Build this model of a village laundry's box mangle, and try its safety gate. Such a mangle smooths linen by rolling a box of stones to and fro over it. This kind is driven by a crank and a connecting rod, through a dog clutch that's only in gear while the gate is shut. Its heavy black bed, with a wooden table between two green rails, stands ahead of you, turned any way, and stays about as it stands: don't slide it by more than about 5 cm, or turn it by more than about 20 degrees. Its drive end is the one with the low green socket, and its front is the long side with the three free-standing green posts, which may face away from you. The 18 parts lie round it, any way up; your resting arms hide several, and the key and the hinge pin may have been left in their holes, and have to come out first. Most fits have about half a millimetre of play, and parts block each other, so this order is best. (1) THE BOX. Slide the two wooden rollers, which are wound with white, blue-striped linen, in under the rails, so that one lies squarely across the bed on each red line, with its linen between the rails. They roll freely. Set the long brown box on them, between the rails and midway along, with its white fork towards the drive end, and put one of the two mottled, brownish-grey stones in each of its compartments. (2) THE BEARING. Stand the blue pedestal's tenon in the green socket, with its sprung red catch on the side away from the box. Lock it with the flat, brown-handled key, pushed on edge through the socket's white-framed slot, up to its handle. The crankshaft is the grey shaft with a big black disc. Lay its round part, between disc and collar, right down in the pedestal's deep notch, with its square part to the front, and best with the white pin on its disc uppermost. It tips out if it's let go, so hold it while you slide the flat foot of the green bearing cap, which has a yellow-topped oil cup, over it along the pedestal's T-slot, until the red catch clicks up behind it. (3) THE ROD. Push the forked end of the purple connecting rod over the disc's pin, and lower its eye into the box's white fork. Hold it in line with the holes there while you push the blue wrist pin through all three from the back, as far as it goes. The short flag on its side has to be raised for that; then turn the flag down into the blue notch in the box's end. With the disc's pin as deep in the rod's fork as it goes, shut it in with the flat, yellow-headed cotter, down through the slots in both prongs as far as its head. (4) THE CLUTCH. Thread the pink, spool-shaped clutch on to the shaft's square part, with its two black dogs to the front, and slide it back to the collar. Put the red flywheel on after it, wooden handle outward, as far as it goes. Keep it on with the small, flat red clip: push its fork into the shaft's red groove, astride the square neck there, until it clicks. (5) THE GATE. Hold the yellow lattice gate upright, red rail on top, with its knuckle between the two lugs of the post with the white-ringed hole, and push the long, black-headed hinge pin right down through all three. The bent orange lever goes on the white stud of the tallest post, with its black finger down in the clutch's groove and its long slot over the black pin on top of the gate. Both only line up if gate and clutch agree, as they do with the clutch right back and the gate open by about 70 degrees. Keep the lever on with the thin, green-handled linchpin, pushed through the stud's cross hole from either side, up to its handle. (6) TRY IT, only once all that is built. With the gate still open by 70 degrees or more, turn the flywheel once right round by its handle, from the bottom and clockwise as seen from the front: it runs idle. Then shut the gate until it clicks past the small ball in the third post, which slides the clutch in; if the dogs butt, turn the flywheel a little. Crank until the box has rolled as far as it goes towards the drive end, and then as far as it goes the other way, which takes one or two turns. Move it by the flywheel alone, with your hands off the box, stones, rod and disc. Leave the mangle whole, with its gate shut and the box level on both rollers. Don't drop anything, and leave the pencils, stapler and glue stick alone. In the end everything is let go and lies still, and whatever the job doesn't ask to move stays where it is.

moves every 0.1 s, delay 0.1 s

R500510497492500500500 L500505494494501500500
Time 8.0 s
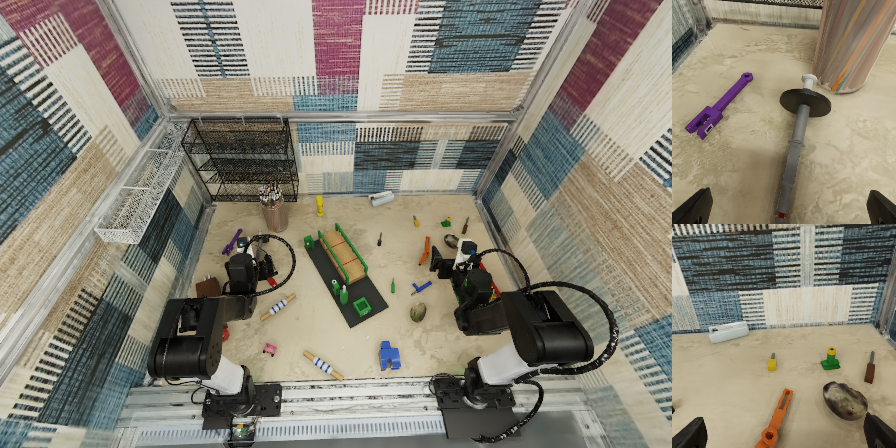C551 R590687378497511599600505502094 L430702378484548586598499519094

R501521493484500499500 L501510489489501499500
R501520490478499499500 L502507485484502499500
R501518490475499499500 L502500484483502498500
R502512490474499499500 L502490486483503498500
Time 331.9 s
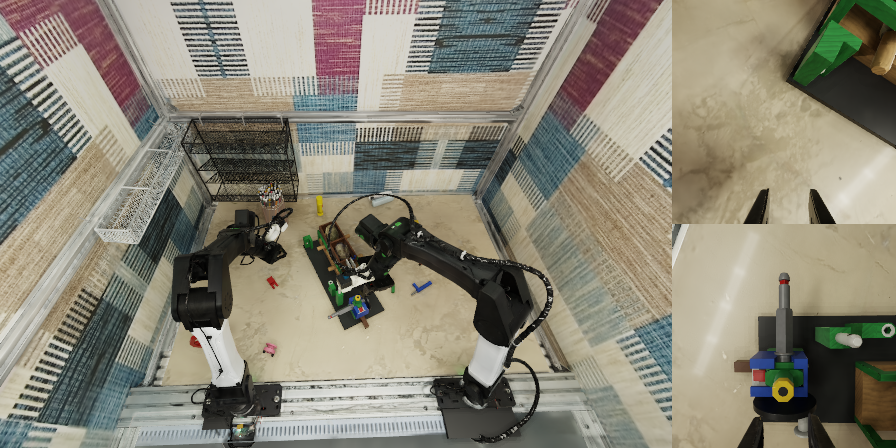C551 R517687342467593481456503590028 L450708386545582536581480446024

L452511535508485513500
L452510534508485513500
L453509531508485513500
L451508530508485513500
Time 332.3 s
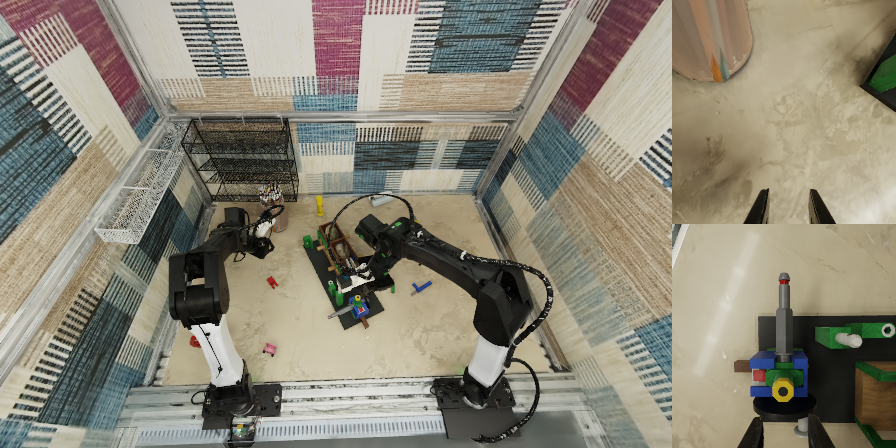C551 R517687342467593481456503590028 L438709394532583546589491455024

L450508529508485513500
L451507528508485512500
L449506526508484512500
L451505524508485512500
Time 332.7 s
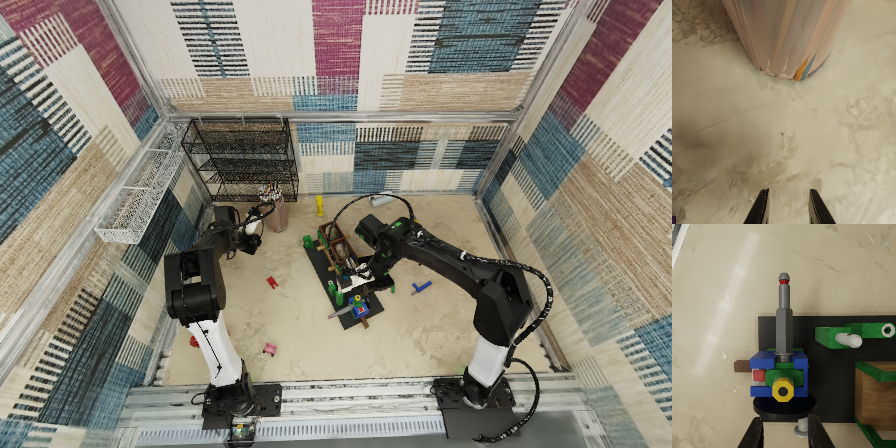C551 R517687342467593481456503590028 L425709399519582554593502464024

L454504523508485511500
L464504519507488509500
L468505517506489508500
L471505515505490507500
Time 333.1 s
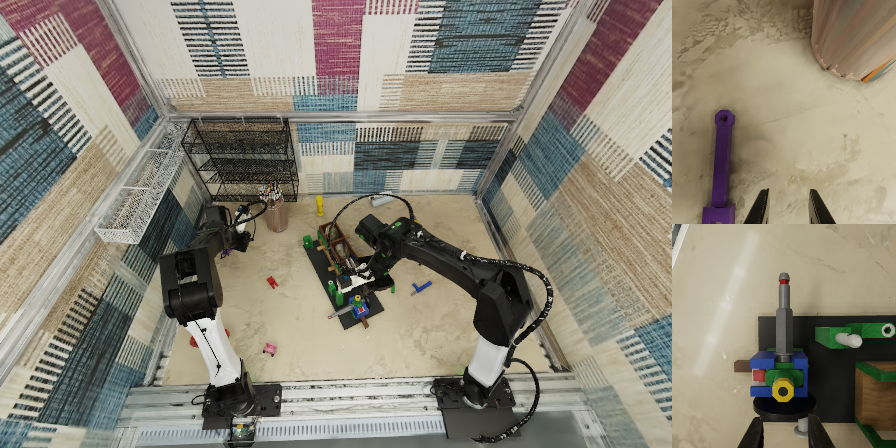C551 R517687342467593481456503590028 L416709402509580559596509472024

L472506514504490507500
L473506513504491506500
L476505513504491506500
L479505512504492505500
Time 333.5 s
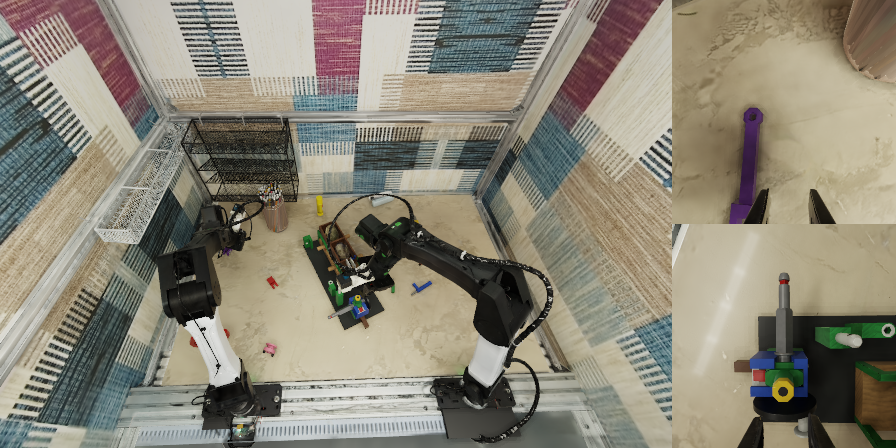C551 R517687342467593481456503590028 L411708403503579561597514478024

L480506511503492504500
L480506511503493504500
L479507510503493504500
L481507509503493504500
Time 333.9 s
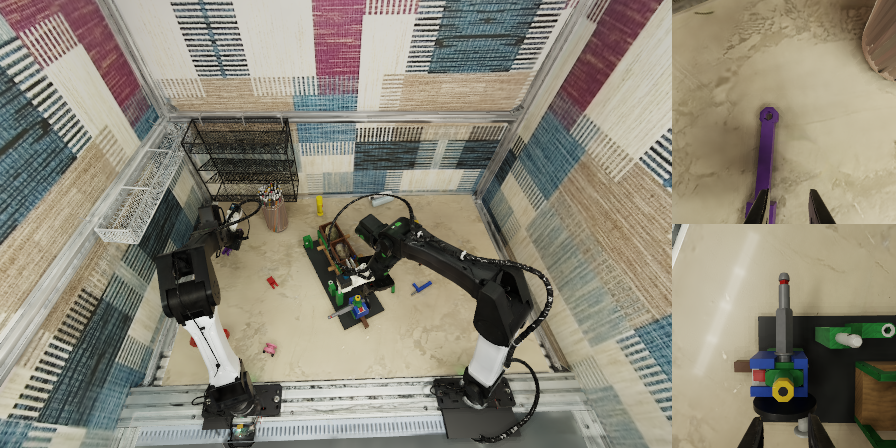C551 R517687342467593481456503590028 L408708404500579562597515480024

L485507509502494504500
L488507509502494503500
L489507509502495503500
L490508508502495503500
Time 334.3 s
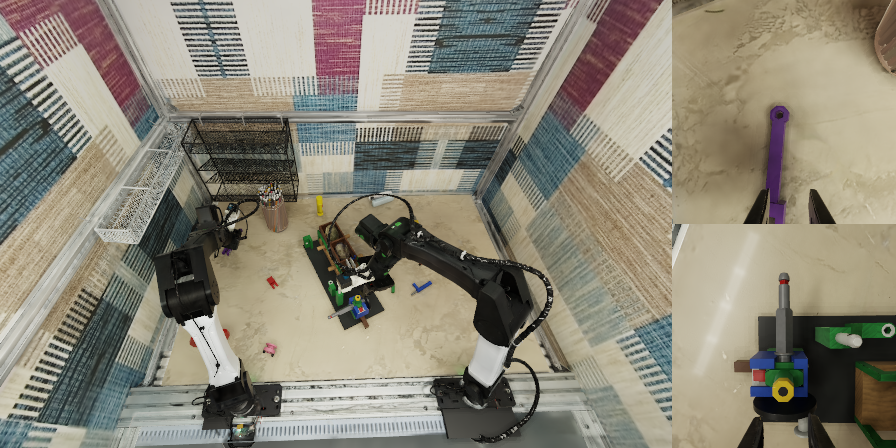C551 R517687342467593481456503590028 L406708404499578562597516481024

L490508508502495503500
L491506507502496503500
L494502506502497502500
L496498504
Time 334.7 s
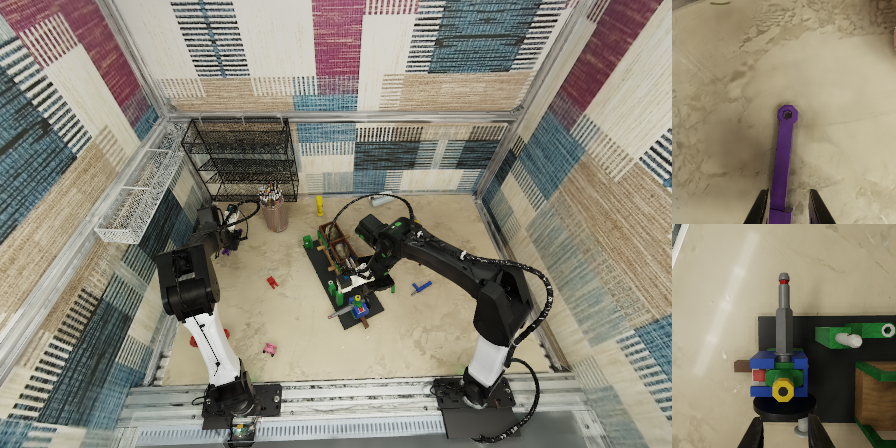C551 R517687342467593481456503590028 L404711405495578562597518485024

L499497503
L500498502
hold
hold
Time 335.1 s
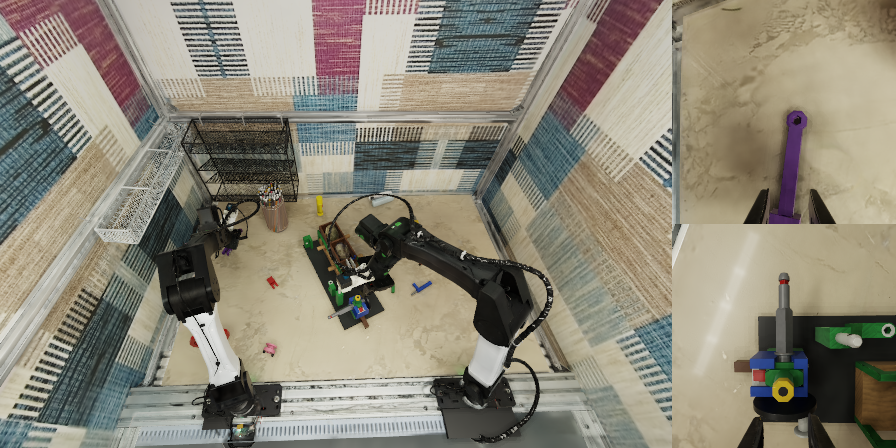C551 R517687342467593481456503590028 L404710406494577564597519486024

L502501499
L502502498
L502502498
L502502498
L502502498
L501502498
L501502499
L502507504
L503512510
L503516514
L501515516
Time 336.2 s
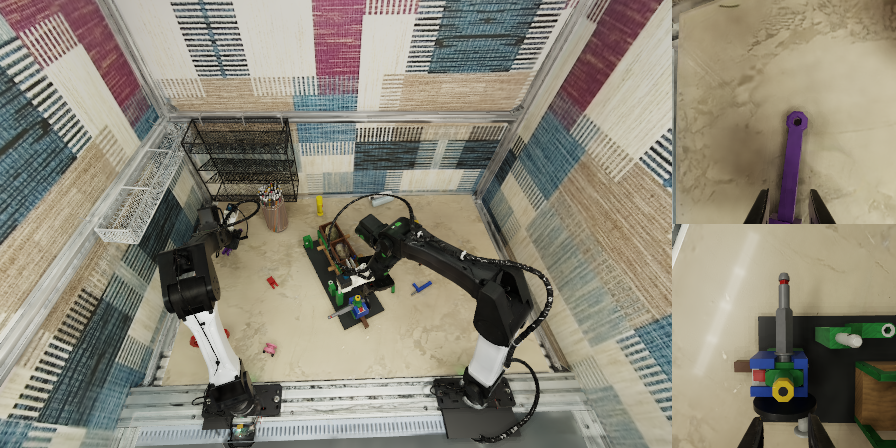C551 R517687342467593481456503590028 L403713407494578562597518486024

L501508514
L500504513
L499501513503499501500
L499502512503499501500
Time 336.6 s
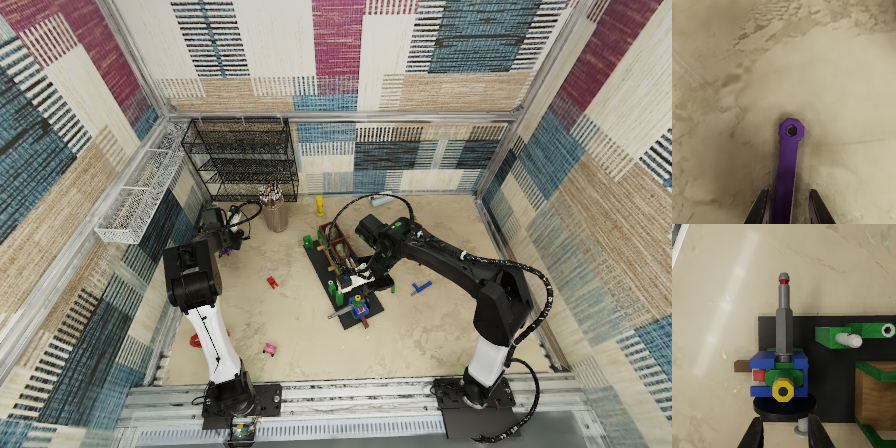C551 R517687342467593481456503590028 L404717410495578562597518486024

L499503511
L499504510
L499504510
L499503510
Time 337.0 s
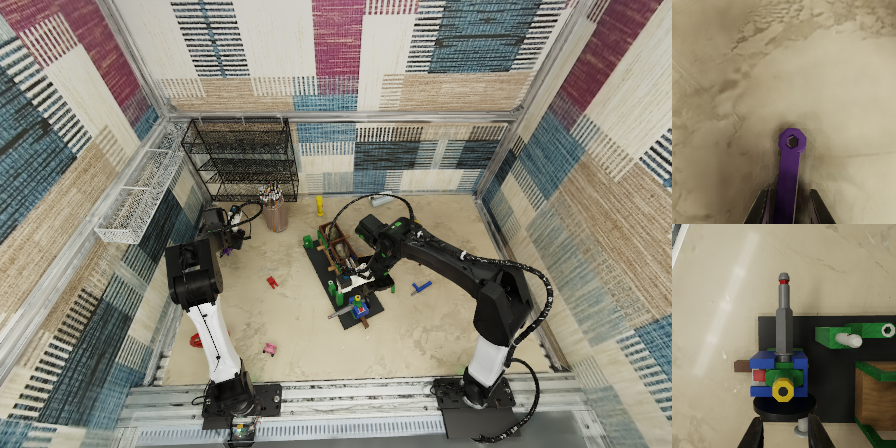C551 R517687342467593481456503590028 L404719412495578562597518486024

L499501508
L499499507
L499499505
L499499505
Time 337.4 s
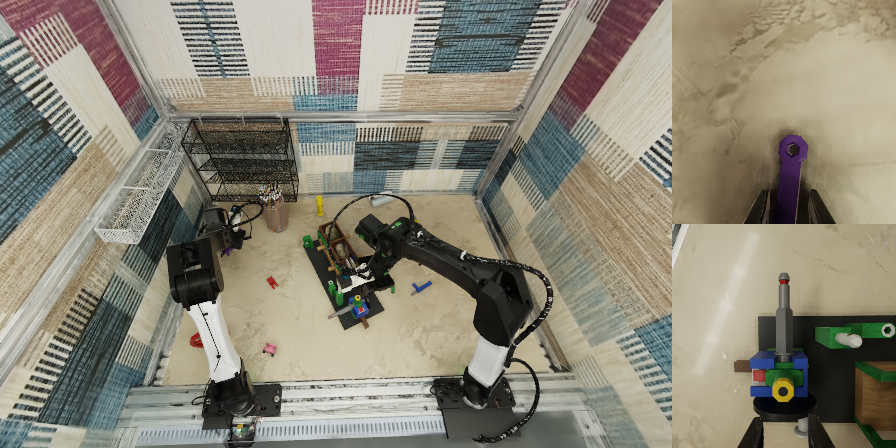C551 R517687342467593481456503590028 L404720413495578563597518486024

L499499505
L499499505
L500499504
L500499502
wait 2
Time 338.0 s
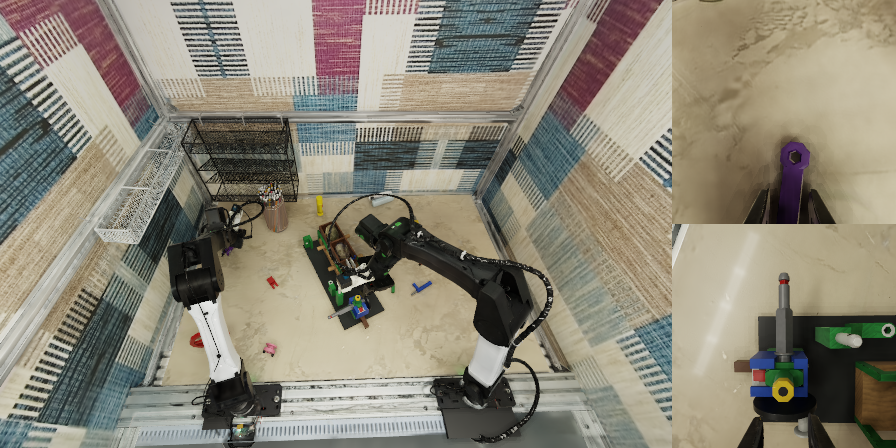C551 R517687342467593481456503590028 L404720414494577563597519487024

L500500500500500500476
L500500500499500500476
L500500500499500500488
L501501499499501499489
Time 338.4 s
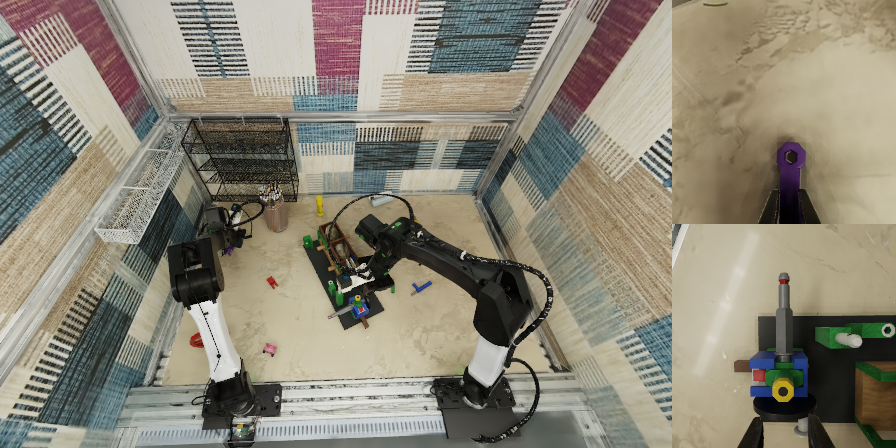C551 R517687342467593481456503590028 L403719414493576564597519487012

L501502498499501499489
L502497494498501499490
L503491491497501499490
L502485490
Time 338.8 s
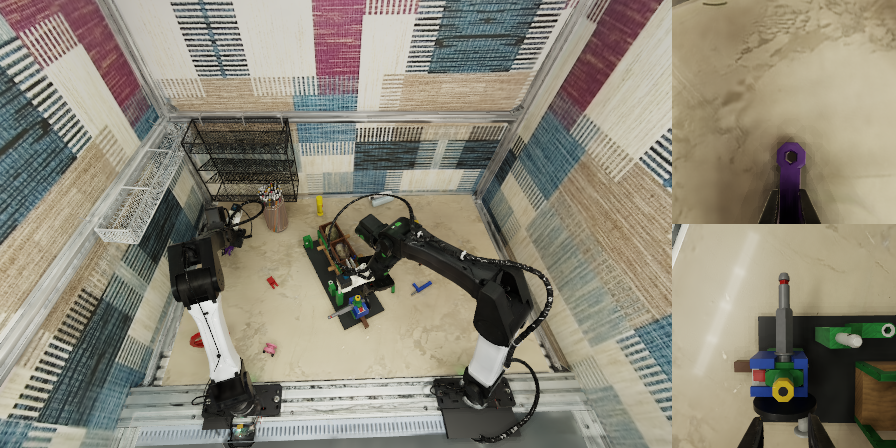C551 R517687342467593481456503590028 L403720414494577563597519487012

L501478488
L501470489500500500490
L502464492
L501467495503501501490
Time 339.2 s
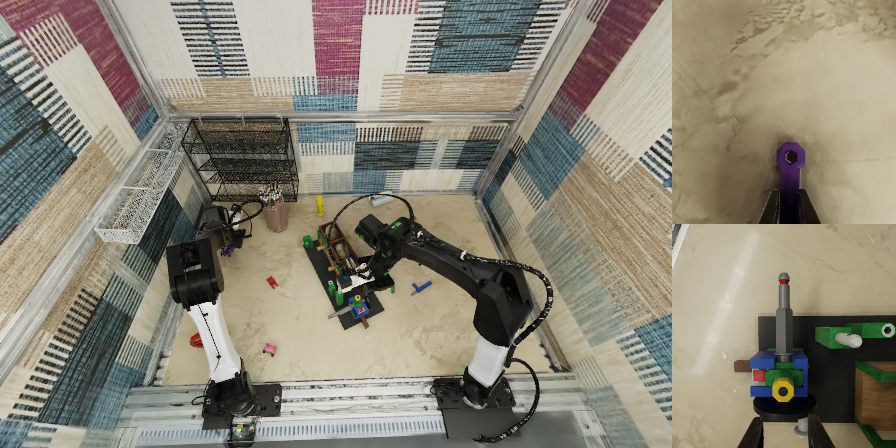C551 R517687342467593481456503590028 L404717412494579561597518486012

L501474496503501501490
L501482497
L501485496
L501485497
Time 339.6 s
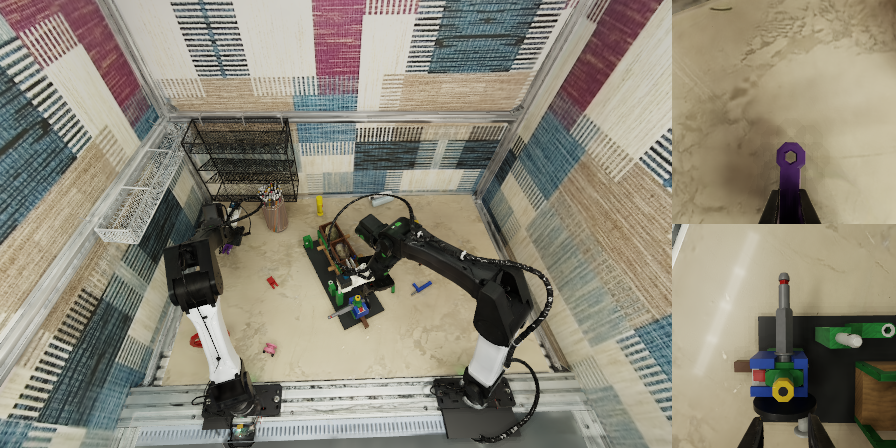C551 R517687342467593481456503590028 L404714412494579562597518486012

L501485497
L500486497
L500490498
L500497498
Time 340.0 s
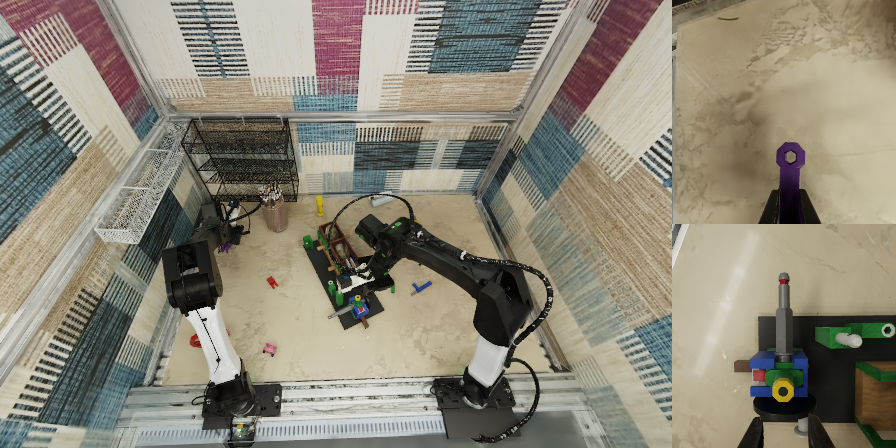C551 R517687342467593481456503590028 L404710411494577563597519487012

L500503498
L500505498
L499503500
L499501500
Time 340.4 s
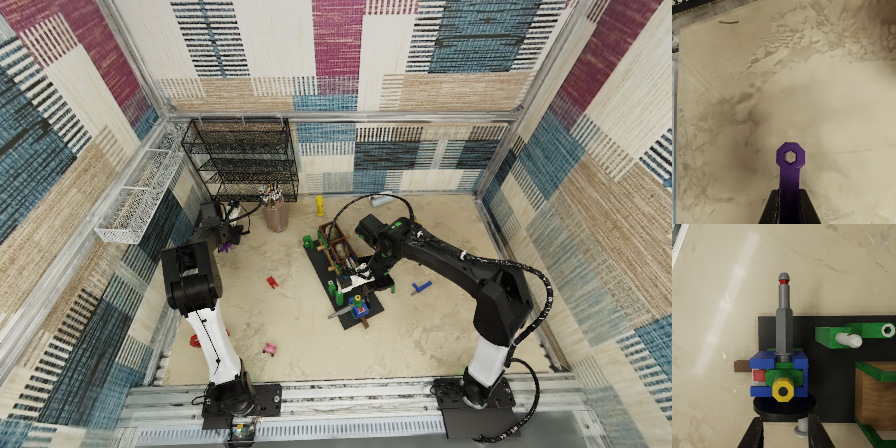C551 R517687342467593481456503590028 L405710411494577563597519486012

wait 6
R503486499501507496500
R507473498502515492500
R508458499504520492500
R507447498506521494500
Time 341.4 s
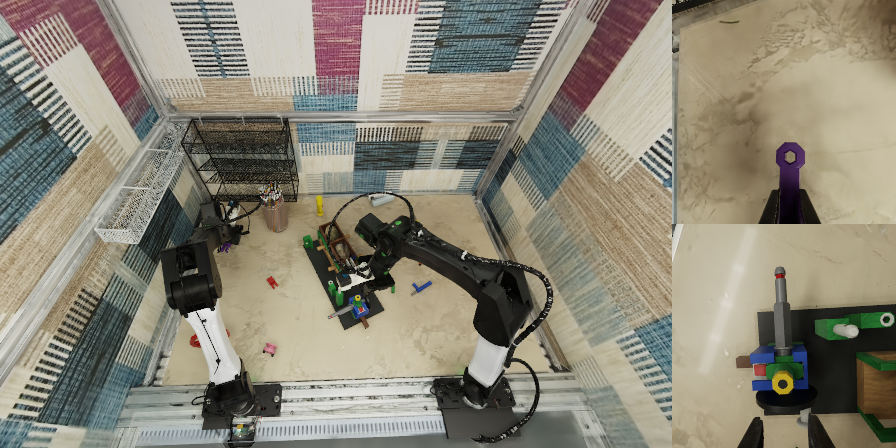C551 R518684342471594485465504594028 L404710411494577563597519486012

R509446497507520496500
R511447496507520498500
R512448495507520498500
R512450494507520499500
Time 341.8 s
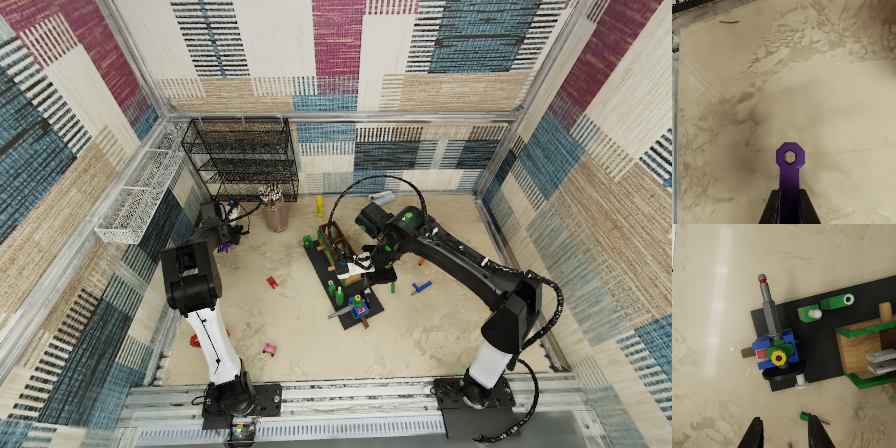C551 R520669342472596496482499598028 L404710411494577563597519486012

R512448494508521501500
R513448494508522502500
R512455495508519503500
R510457497508521504500
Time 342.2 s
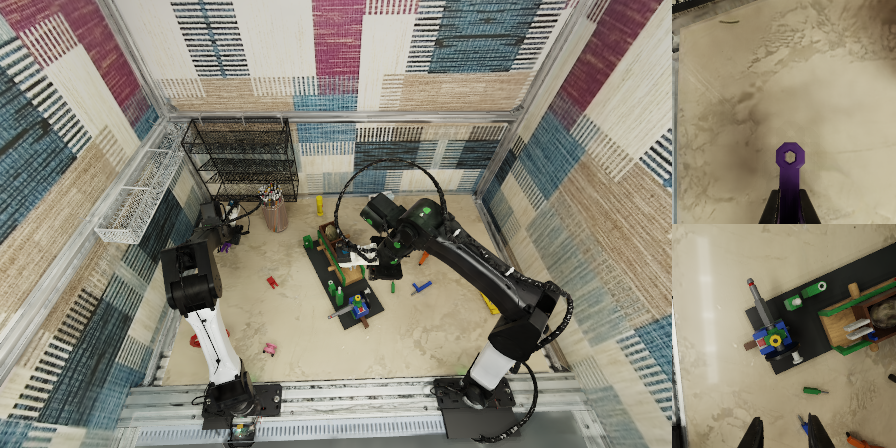C551 R522655341471595509501491600028 L404710411494577563597519486012

R510459498508524505500
R506461502509527506500
R503464505510529508500
R499471508509530508500
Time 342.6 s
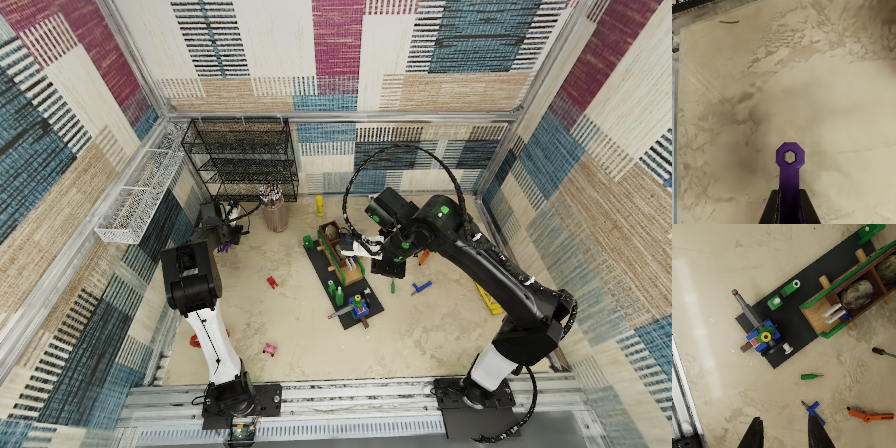C551 R523647340472594521522485596028 L404710411494577563597519486012

R496475511508531509500
R493478513508531510500
R490481515508531511500
R488486515508529511500 L499498499501494500490
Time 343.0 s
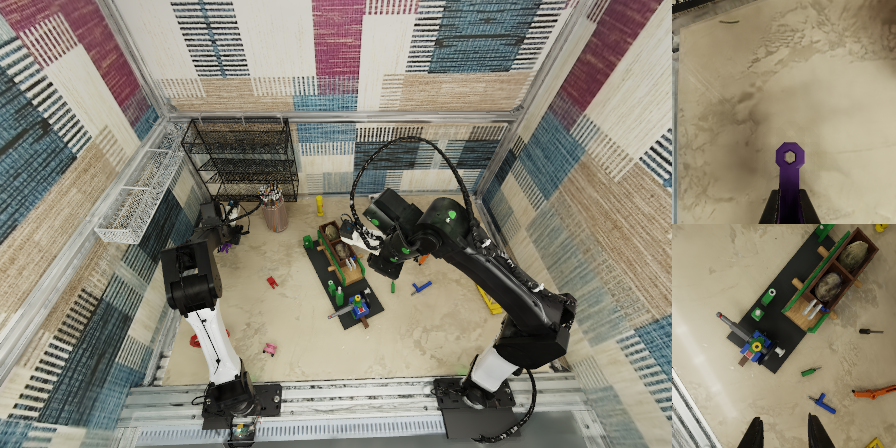C551 R522642341474591532547483586028 L404710411494577563597519486012

R486486516508527511500 L497494498503488501490
R486485516509525512500 L500488495505481501490
R485484516509524513500 L502481493507477501490
R485482515509523514500 L515467492510480497490
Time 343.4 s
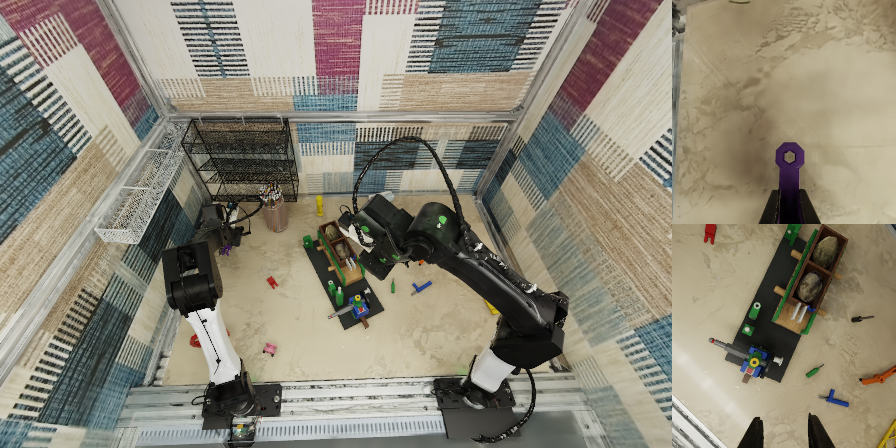C551 R520641342477588541566483573028 L404713408487579560598518498012

R485482515509523514500 L523455493513483494490
R486482514509521514500 L524455493513486492490
R487482513509519514500 L528459491511491490490
R487482512509518514500 L531466489509495487490
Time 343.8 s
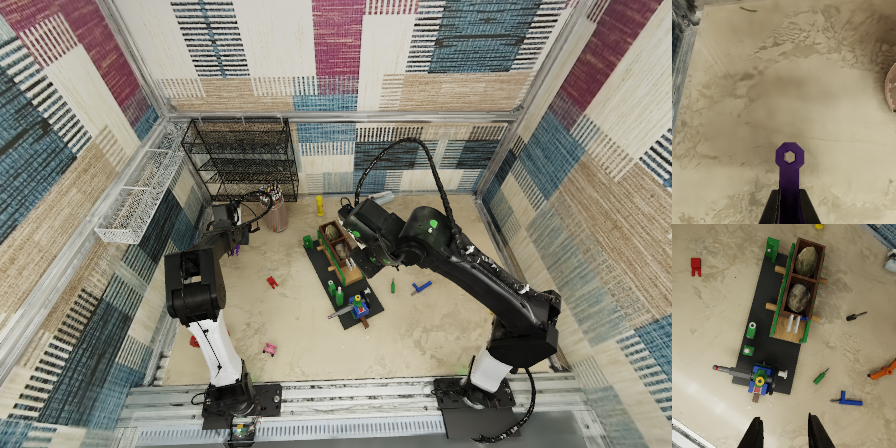C551 R517640344478585549579486559028 L413703405485575565599511510012

R487482512509518514500 L536471485507499485490
R488483511508515512500 L530477488506500487490
R486483511508515513500 L533477486505502486490
R485482512509515514500 L536477484504503485490
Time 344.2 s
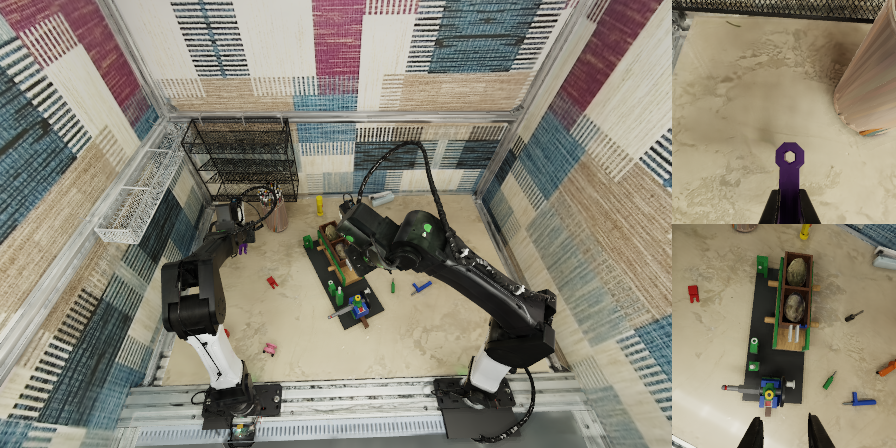C551 R514639344479581554587490548028 L421696402493572569599499511012

R483482512510516516500 L541475480504504483490
R486483511509513514500 L533478484504503487490
R483485512509514515500 L534478484503503486490
R481488513509515516500 L535480482502504484490
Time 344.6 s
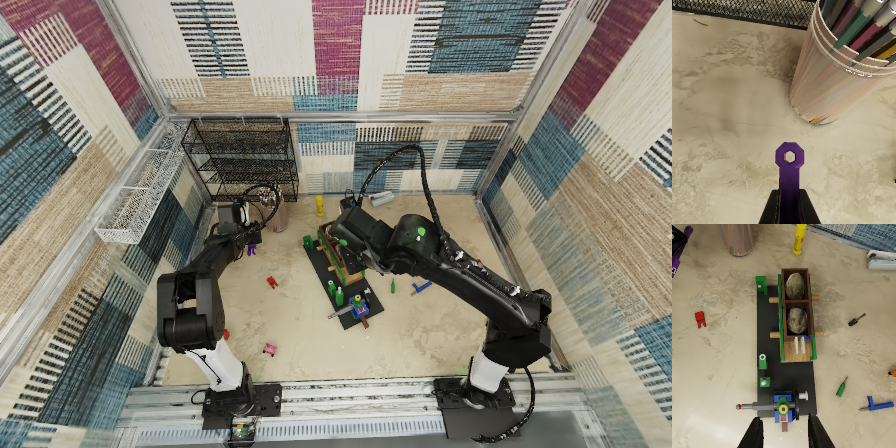C551 R511637345478577560592497538028 L431690397505570571599485508012

R478490513509515516500 L539481479502504483490
R472496515509516518500 L543479478502505481490
R468499517509517521500 L545478478502506480490
R471499517509516519500 L539482482502505482490
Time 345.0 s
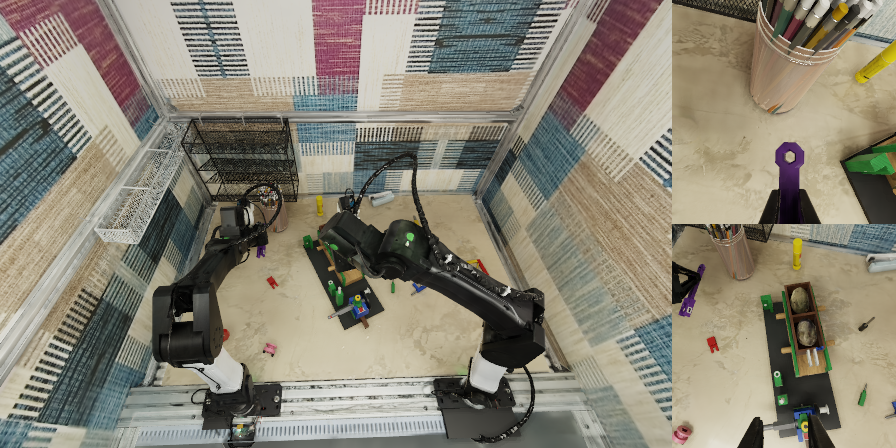C551 R505639347477572566596507527028 L442685392520567572595469503012

R468503518509516521500 L540485484501506481490
R465506519510517523500 L543487486500507480490
R470505517509515521500 L538488490500506482490
R469510516509515522500 L540487492500507482490
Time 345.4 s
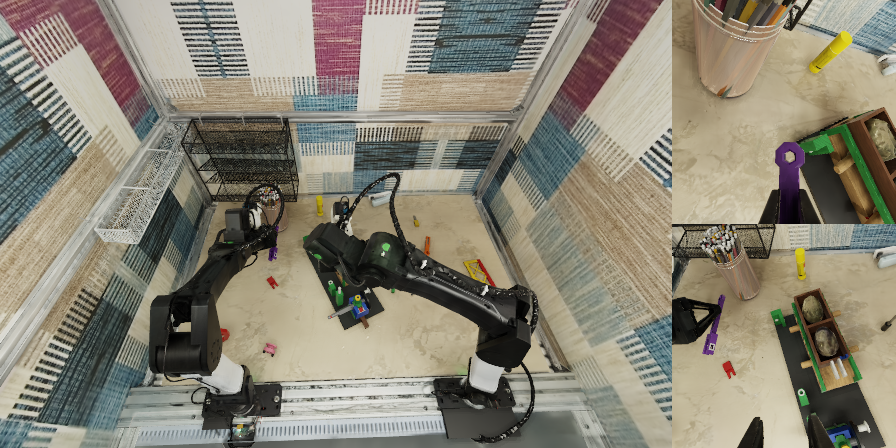C551 R497646350476566571597519515028 L453683387535564568588453498012

R469512516509516524500 L541485493501507481490
R473510515509515522500 L538486494501506482490
R473514514509515523500 L540488493500507481490
R475517513509515524500 L541489492498508481490
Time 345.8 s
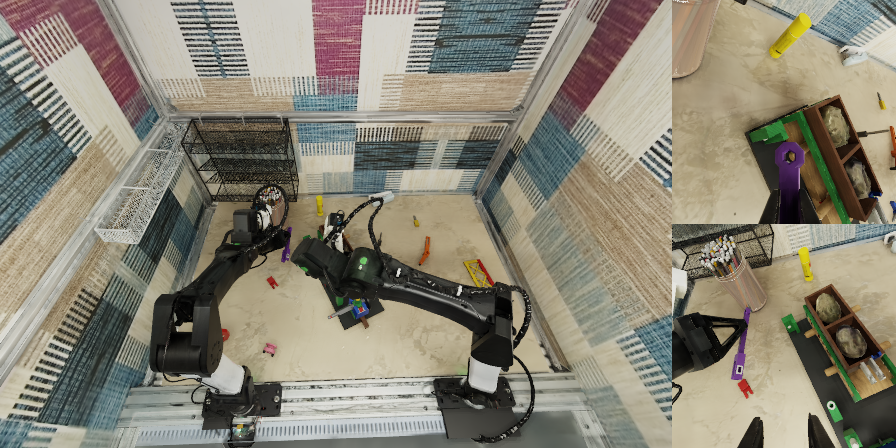C551 R490655353476560576595532505028 L464682386549559564579439495012

R479513511509514522500 L537490493498508483490
R481516511508513522500 L537493492497508484490
R484514510508513521500 L534497492496508485490
R487514510508512520500 L533500491495508486490
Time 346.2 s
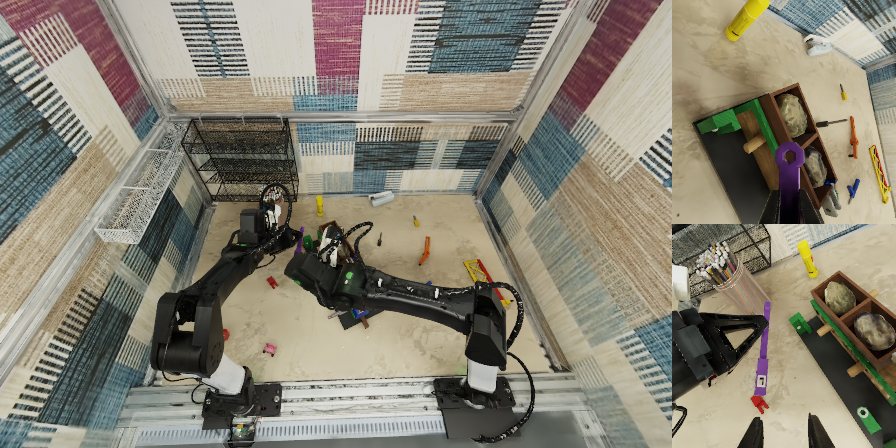C551 R486666354476555580589545496028 L474679384562552559569428492012

R489507508507510516500 L526501492496506489490
R492504507506508512500 L519501493497505492490
R496500507506506509500 L515502495498504494490
R498501506505505506500 L513502496499503495490
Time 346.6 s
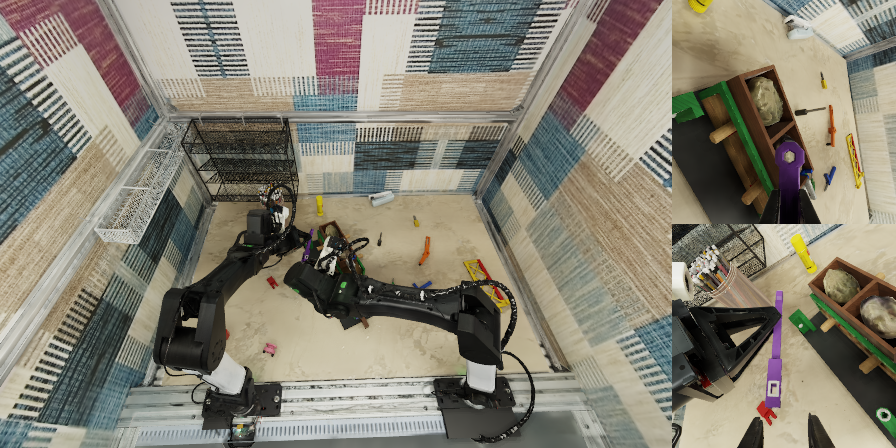C551 R484672356476551583585552492028 L479679382569549553562422492012

R500503506504505504500 L512503496499503496490
R500502506504505503500 L511503496499503497490
R501502506504505503500 L510503496499503497490
R502503506504505502500 L509503497499502498490
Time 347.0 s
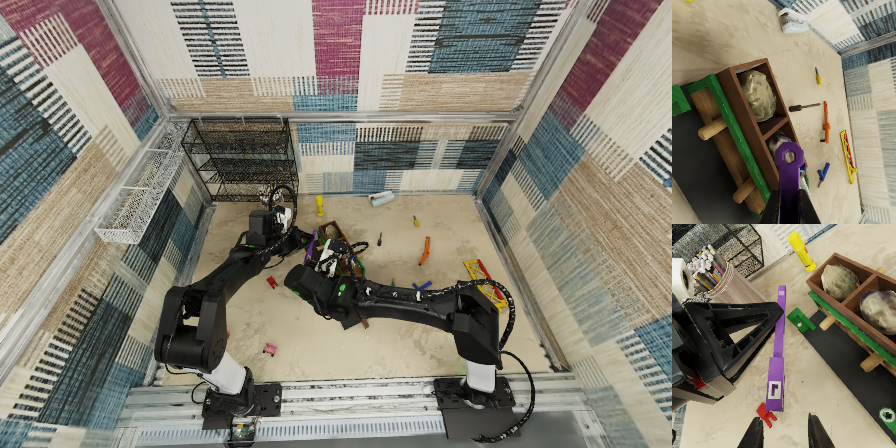C551 R484675356477551583584553491028 L481679381571548551560420493012

R502503506504504502500 L509503497500502498490
R501502506504504502500 L509502497500502498490
R501499506504504503500 L507502497
R500496506504504503500 L506503497
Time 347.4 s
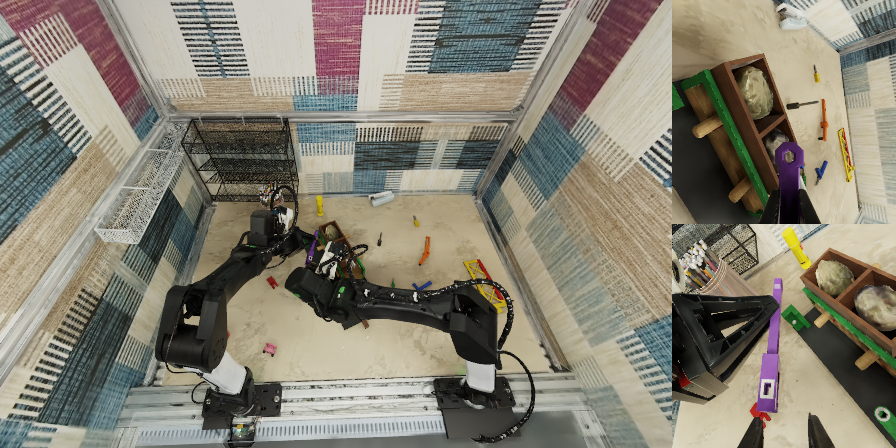C551 R484678356478552583585552491028 L482679381571548551559420493012

R500495506504504503500 L506503498
R500494506504504503500 L505503498
R500494506504504503500 L505503498
R500494506504504503500 L504502498
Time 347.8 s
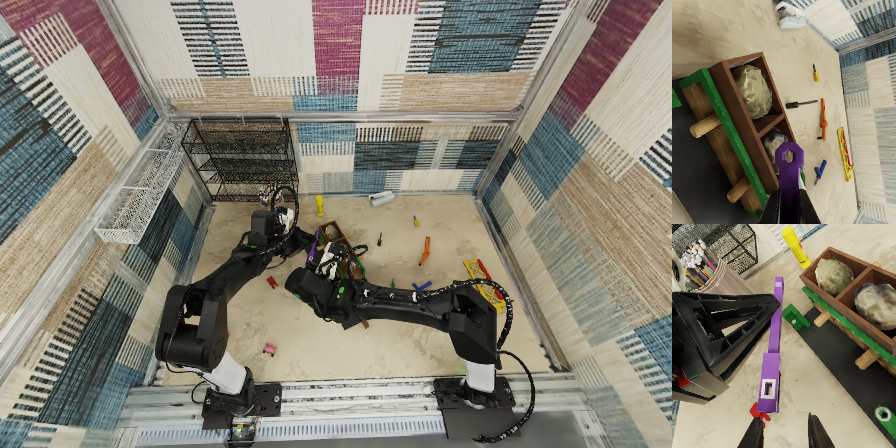C551 R484678356478551583585553490028 L483680380572548550559419493012

R500494505504503502500 L503501499
R500495503503502502500
R500496502
hold
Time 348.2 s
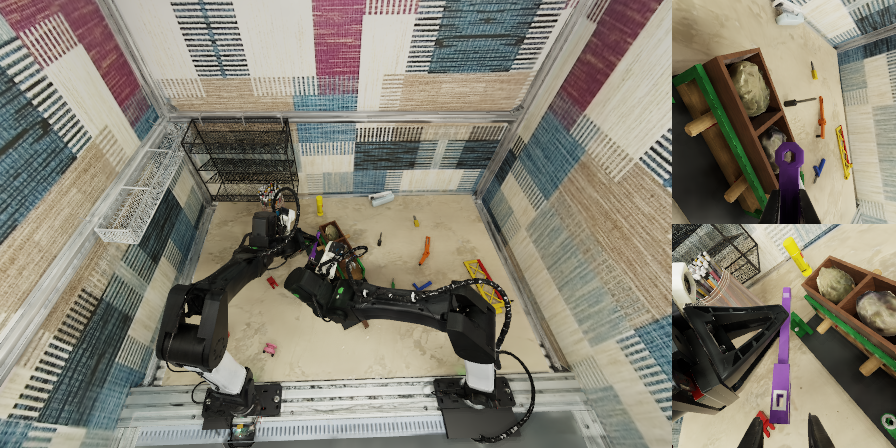C551 R484676357479548585583555490028 L484680380573547550558419492012

hold
hold
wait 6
R501505504496500496500
R501510508493501492500
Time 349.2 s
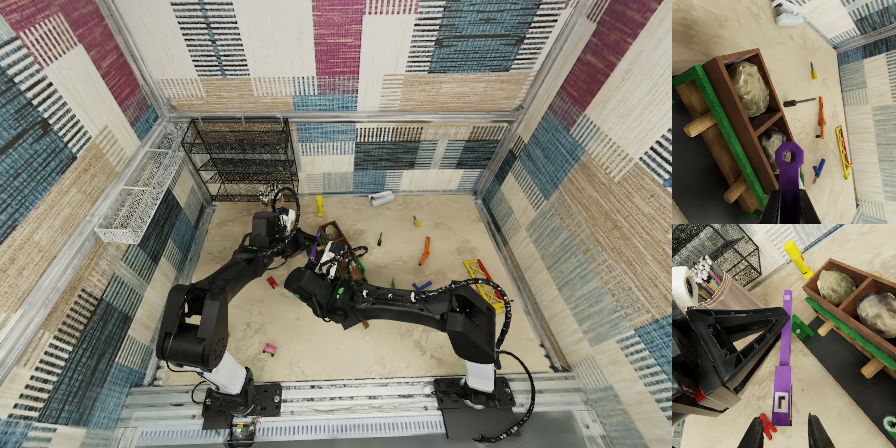C551 R484677357479548585583555490028 L484680380573547550558419492012

R497509513493502493500
R494507515494502496500
R495505510495501498500
R495504508496500500500
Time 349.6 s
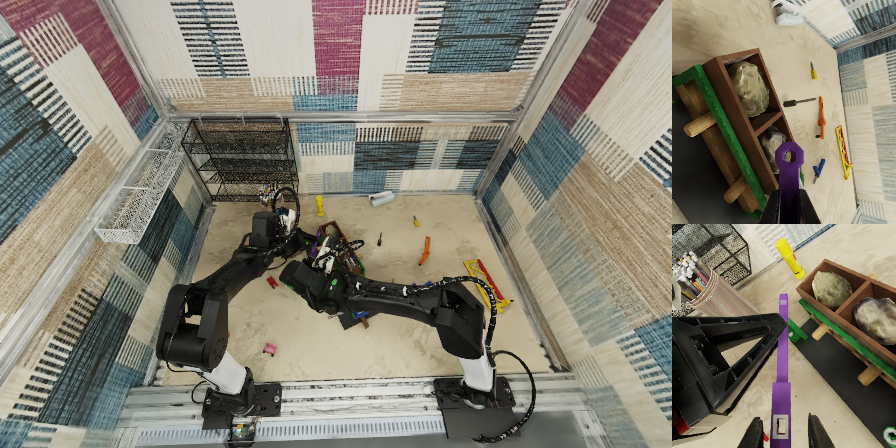C551 R483679362485552584586549485028 L484680380573547550558419492012

R495503507
R494502508
R495502507499499501500
R495502507
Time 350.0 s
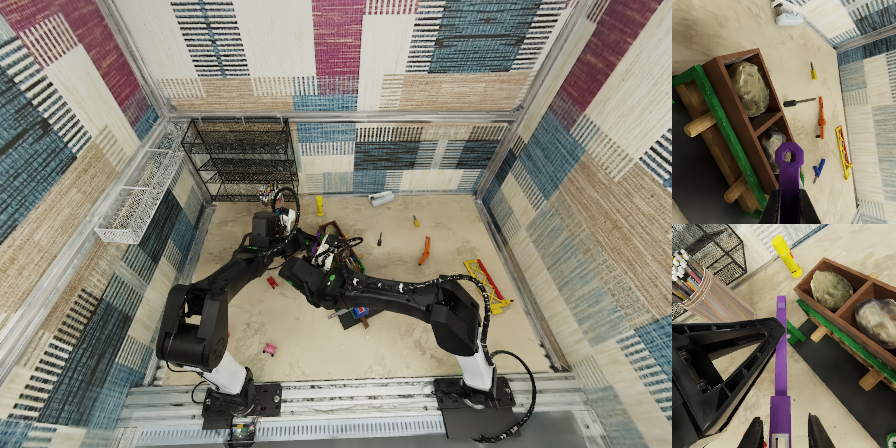C551 R483680364485554583586549484028 L484680380573547550558419492012

R495502507
R495504507
R495504505
R495503503
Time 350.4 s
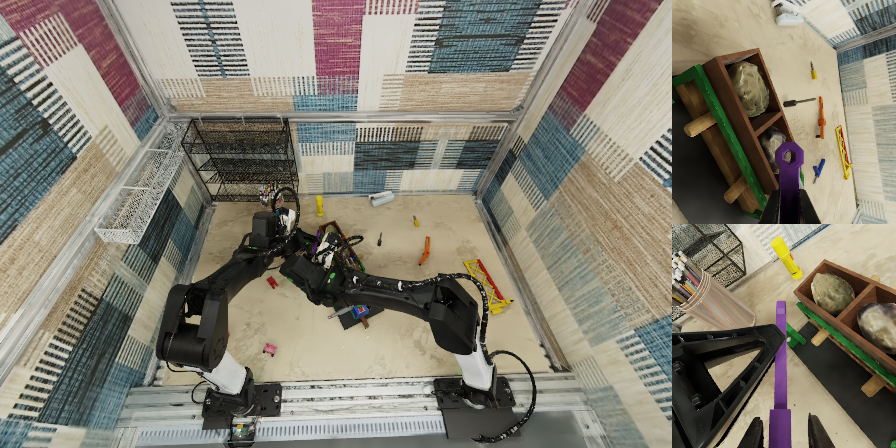C551 R483680366485553583586549484028 L484680380573547550558419492012

R495502501
R495502501
R496502501
R497500501
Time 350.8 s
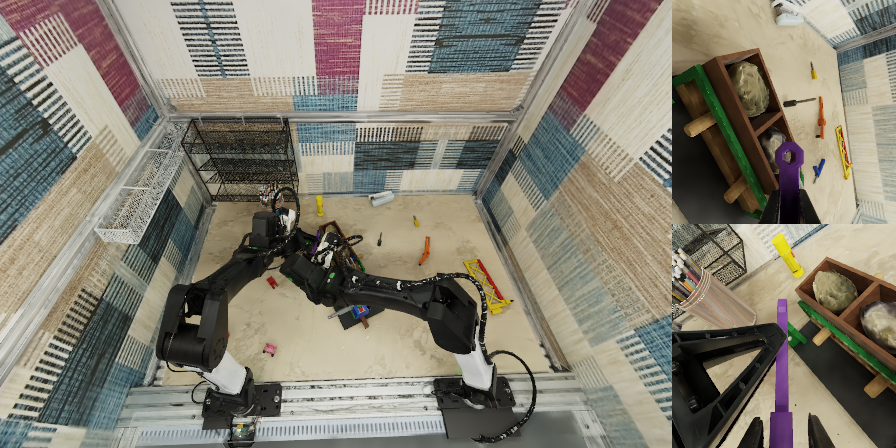C551 R482682366484554583586549485028 L484680380573547550558419492012

R498497501
R499496501
R499496501
R499497501
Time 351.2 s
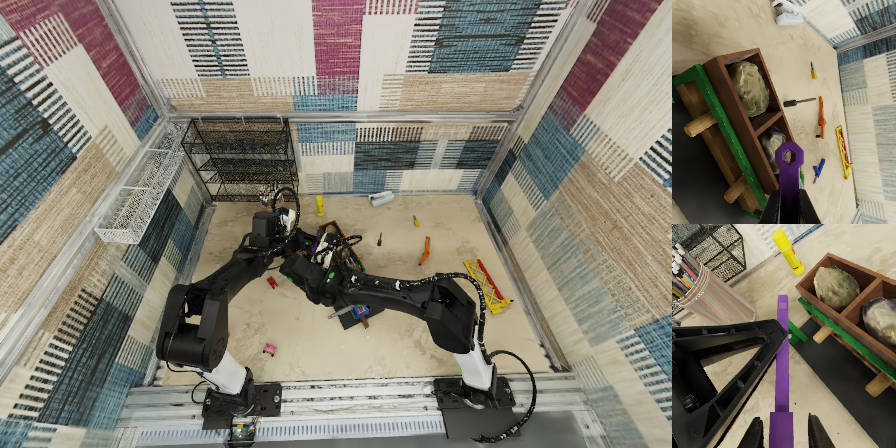C551 R482682366484554582586549485028 L484680380573547550558419492012

R500497501
R500498500
hold
hold
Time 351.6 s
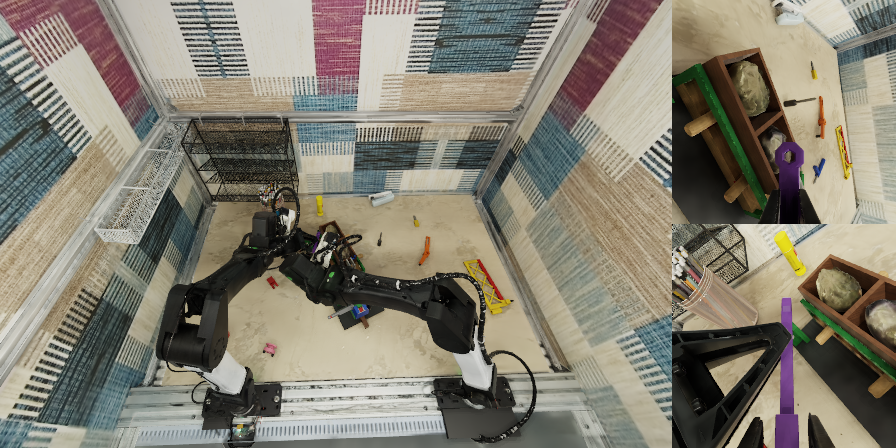C551 R482681366483554583586549485028 L484680380573547550558419492012

R501500500500501500472
R501500500500501500472
R501500499500501500488
R500499500500501500489
